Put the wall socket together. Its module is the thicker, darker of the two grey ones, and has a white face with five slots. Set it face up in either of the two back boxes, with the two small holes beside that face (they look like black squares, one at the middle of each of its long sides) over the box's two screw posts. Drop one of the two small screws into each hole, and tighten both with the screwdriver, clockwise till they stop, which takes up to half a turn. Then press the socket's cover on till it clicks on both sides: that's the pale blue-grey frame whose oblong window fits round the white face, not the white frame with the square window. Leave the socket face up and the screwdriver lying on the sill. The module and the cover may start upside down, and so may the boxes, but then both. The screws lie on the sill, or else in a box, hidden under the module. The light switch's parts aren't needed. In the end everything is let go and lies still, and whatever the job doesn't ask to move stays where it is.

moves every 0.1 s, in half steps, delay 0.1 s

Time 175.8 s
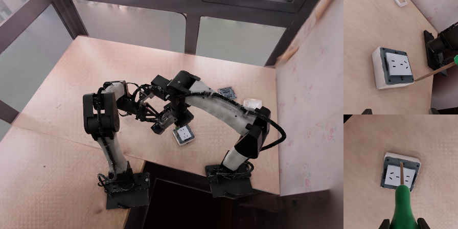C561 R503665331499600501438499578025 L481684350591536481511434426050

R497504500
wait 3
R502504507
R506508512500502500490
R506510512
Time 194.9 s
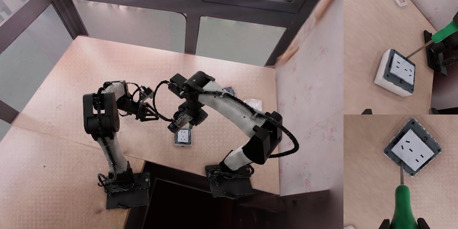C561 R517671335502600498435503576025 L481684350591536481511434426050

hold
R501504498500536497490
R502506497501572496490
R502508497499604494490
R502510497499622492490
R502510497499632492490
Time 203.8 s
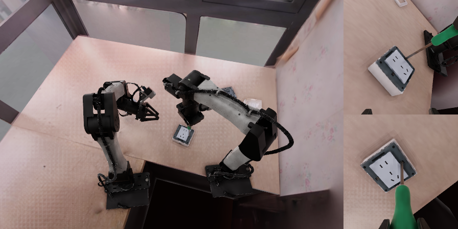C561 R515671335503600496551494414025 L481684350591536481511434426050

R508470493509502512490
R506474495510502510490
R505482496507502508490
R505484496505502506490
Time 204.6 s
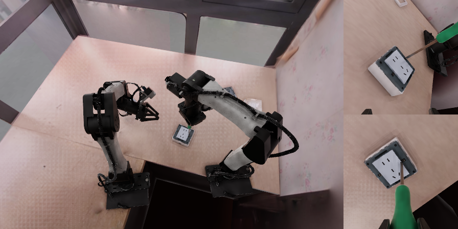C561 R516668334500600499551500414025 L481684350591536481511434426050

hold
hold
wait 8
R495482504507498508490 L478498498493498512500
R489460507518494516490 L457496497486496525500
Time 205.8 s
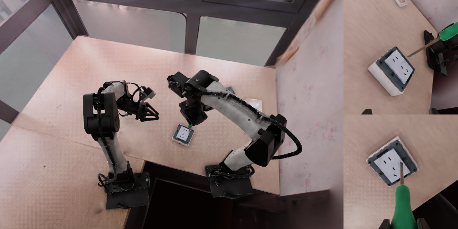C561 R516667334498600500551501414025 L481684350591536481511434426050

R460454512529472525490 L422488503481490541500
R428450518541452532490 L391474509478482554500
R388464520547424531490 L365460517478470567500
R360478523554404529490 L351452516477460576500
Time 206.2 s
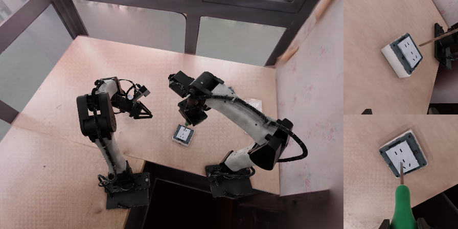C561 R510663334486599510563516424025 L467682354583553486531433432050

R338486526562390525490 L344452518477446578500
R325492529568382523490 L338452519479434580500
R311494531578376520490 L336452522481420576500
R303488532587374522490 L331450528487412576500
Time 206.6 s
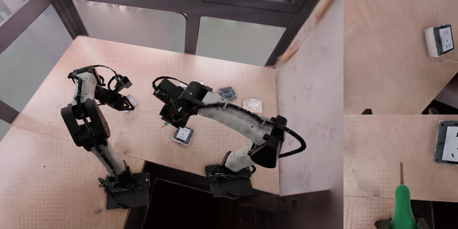C561 R490663333469593518588536468025 L447675358564577501566445449050

R297480530597376522490 L325448536495400575500
R294470527602380526490 L319444544507392576500
R295472526606390527490 L314438548516386573500
R298476525608398531490 L311428551526382571500
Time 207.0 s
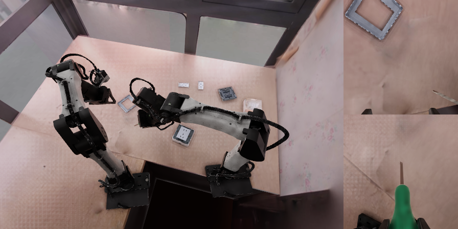C561 R464666334449583523583541538025 L424669362532593517595470489050

R312498521602410531490 L325426549532390563500
R325518516597420532490 L340426546536400558500
R349540512584434529490 L377434538533426546500
R364552506572444528490 L403438534531446539500
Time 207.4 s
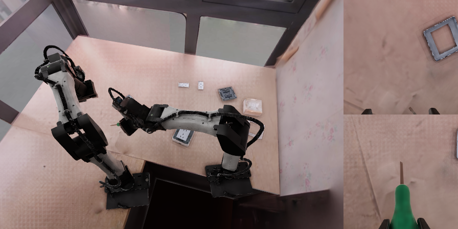C561 R439679336432569525550517585025 L403664365495596529593493537050

R392540502555456527490 L428444528527466531500
R411526497540466526490 L443446524523476526500
R434504497528478526490 L453448522523484523500
R445494495519486525490 L457450520521486522500
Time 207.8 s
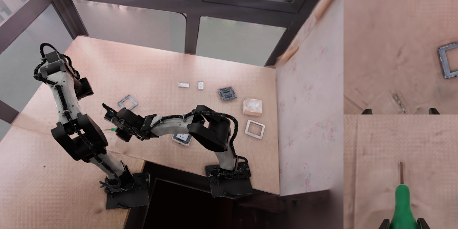C561 R430693337428564525535502594025 L400664366488595529589497546050

R454494494514492524490 L458450521521488522500
R459498494512492524490 L458450521521488522500
R473514489510494526490 L464454520520492520500
R485528486512494524490 L474464518516494515500
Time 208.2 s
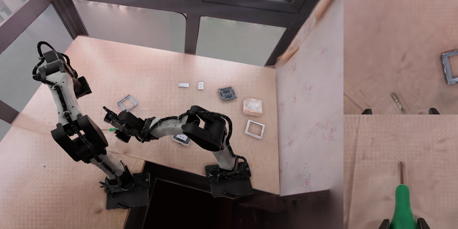C561 R428695338424560526533501594025 L397661367483593532587499549050

R495548484510494520490 L485482513509498507500
R500564480508494516490 L491496508
R503574480504494508490 L496502505
R507584478503494500490 L500506503
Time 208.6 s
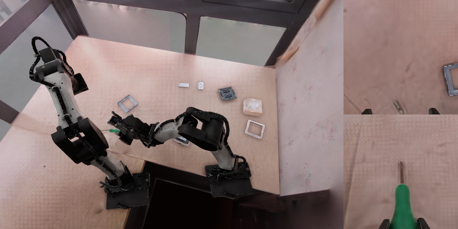C561 R429699338417548528533501594025 L394657369477590538586500551050

R511590476499494492490 L502506501
R517596475498494486490 L502506501
R517588475496494482490 L502506501
R517582475496494479490 L502506501
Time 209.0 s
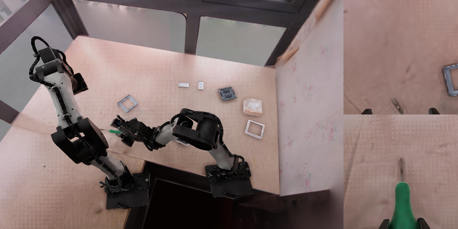C561 R429703338415544529533501594025 L394656369477590538586500551050

R517574475496494479490 L502508501
R520574475496494479490 L503508500
R518574474496494479490 L503508500
R520574475496494479490 L503508500
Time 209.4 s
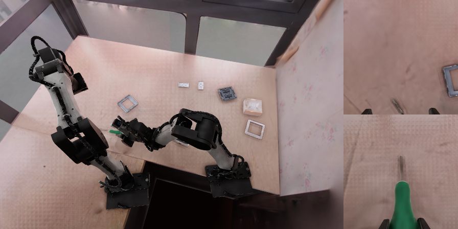C561 R429703338415544529533501594025 L394656369477590538586500551050

R516566477495494481490 L503508500
R516554479495496484490 L501508498
R512538481495496486490 L501506498
R510522487497498490490 L501504498
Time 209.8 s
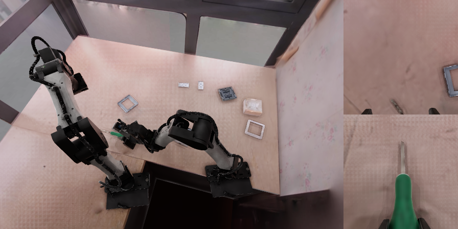C561 R430711336417549527531500595026 L394657369477590538586500551050

R505508494498498493490 L501504498
hold
R496492505
R496492505
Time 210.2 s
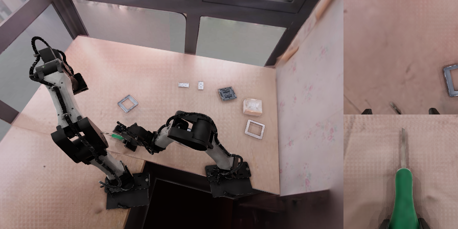C561 R431713334419552526531500595025 L394657369478590537586500551050

R496492505
R496492505
R498492503
R498492503
R498492503
R498492503
R498492503
R500496500500500500527
R501500496498500499527
R504504495498500499523 L499500502502498501500
R506506499497502498500 L498498503
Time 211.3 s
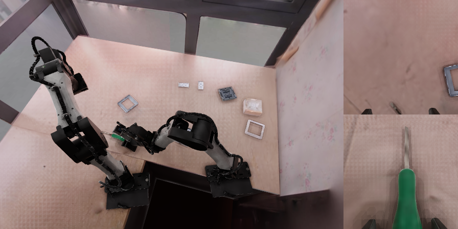C561 R431713334419553525529500596051 L394657369477590537586500551050

R511490499496502495500 L509510515506492502540
R517472498496502495500 L519524528510486503540
R518446496496504495500 L542552540513480503525
R516420499 L561560552519476505506
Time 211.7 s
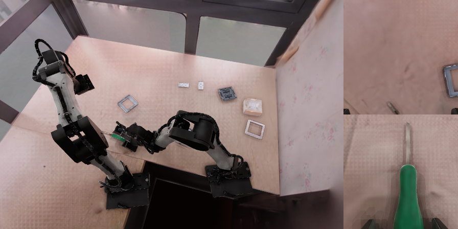C561 R433713332422558523528500596051 L397664370479591535585499553091

R504396505503504510500 L573562559525474507500
R487374510506504522500 L575556563529470508500
R473376515508506532500 L574556565532468507500
R462382519510506536500 L574558568532468507500
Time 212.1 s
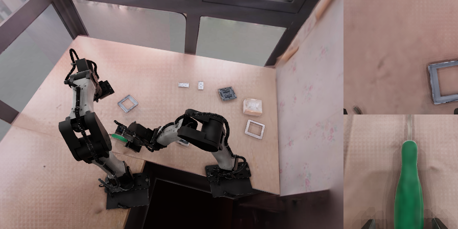C561 R439711330429568520528500596051 L413682376479592534581497558094

R458390521511506539500 L574568565531468506500
R456394521511506539500 L577578565526468505500
R453390522512506540500 L571588555518472504500
R452390523512506543500 L566586546513476503500
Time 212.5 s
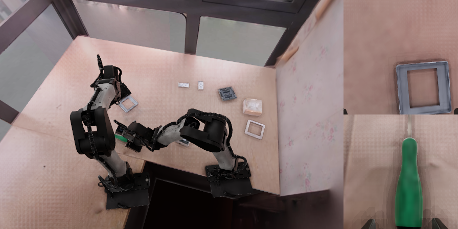C561 R440710330430568520528500596051 L428696383476590536576494564094

R453394522512506540500 L539566531508482503500
R456410521510504536500 L518552519502488507500
R460430519508504532500 L501528511502490507500
R465446516508504526500 L498510509505492506500
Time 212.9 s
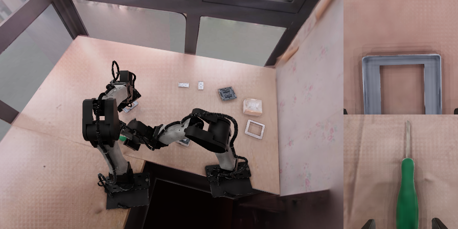C561 R438704331425563521528501596051 L434707385475591533574495567094

R469454514507504523500 L500496510508494506500
R475462513508502519500 L500494510508494506500
R480468512506502515500 L498494509507496508500
R485478509505502509500 L498494509507496508500
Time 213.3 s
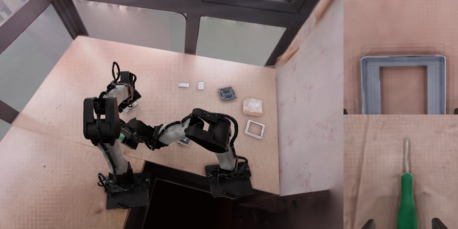C561 R435699332421556523529502596051 L433708385475591533573496568094

R492490507504502505500 L499496507505496506500
R498498503 L500498503505496504500
R502504501
R503508500
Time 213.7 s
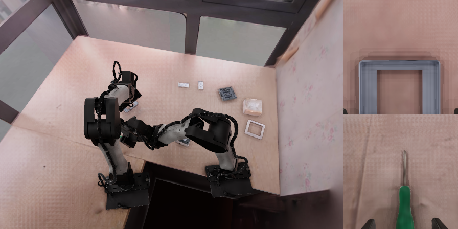C561 R433696333419553525530501595051 L433707386472589535572495569094

R503508500
R504508498
R504508498
R504508498
R504508498
R503508500
R504508498
R504508498 L502508501497502500500
R503508500 L503520502496502499500
R503508500 L503528502493502499500
R503508500 L503538502490502500500
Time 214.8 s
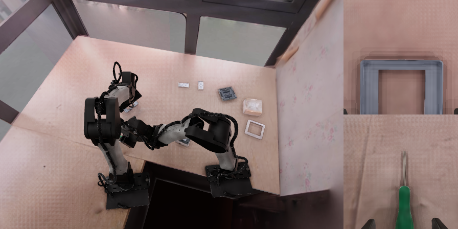C561 R433696333419553525530501595051 L433708386471589534571496570094

R502508497 L503538502490502500500
R502508497 L504532505490502500500
R503506500 L502518507
R503508500 L502516504493502499500
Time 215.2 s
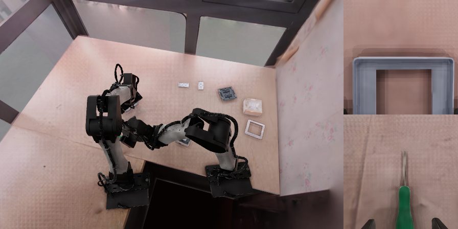C561 R433696333419553525530501595051 L434712386471590532572498570094

R503508500 L500516500493502499500
R501506498 L500516500493502499500
R503506500 L501516498493502499500
R503506500 L500514500493502499500
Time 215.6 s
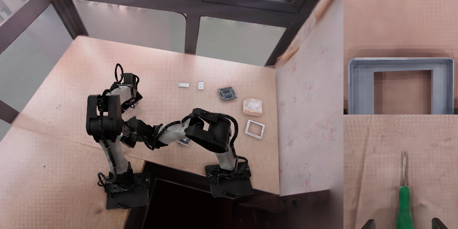C561 R433696333419553525530501595051 L434712387471590532572498570094

R503506500 L500514497493502499500
R502506497 L501514493493502499500
R501506498 L501512488493502499500
R503506500 L500504490
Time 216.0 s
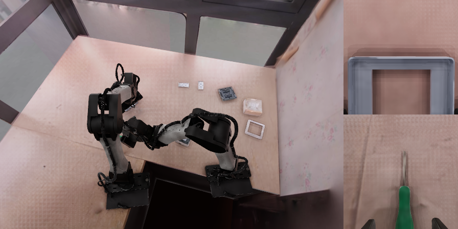C561 R433696333419553525530501595051 L434713388471590531572499570094

R503506500 L501504493
R503506500 L501504493
R501506498 L502504494
R501504498 L502504494
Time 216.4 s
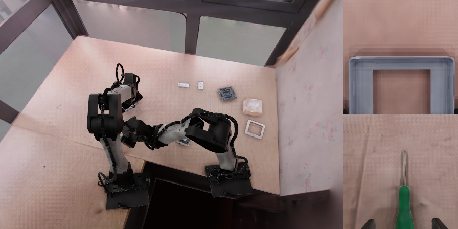C561 R433697333419553525530501595051 L434713387471590531572499569094

R501504498 L502504494
R501504498 L502504494
L502502494
L502504494
L502504494
L501502496
L501502496
L501502496
L501502496498498499460
L501502496498498499460
L503502500501500498460
L501502498501500498460
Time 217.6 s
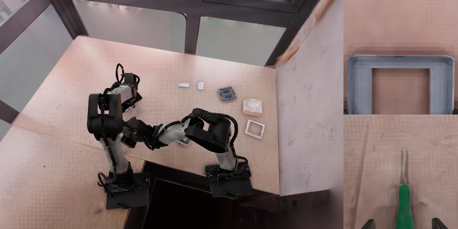C561 R434697333419554525530501595051 L434714387471591531572500569086

L501502498501500498460
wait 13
L508482496504500495490
L512464491507502491490
R501502498 L532442482505502471490
R501504498498498499500 L547418476502504451490
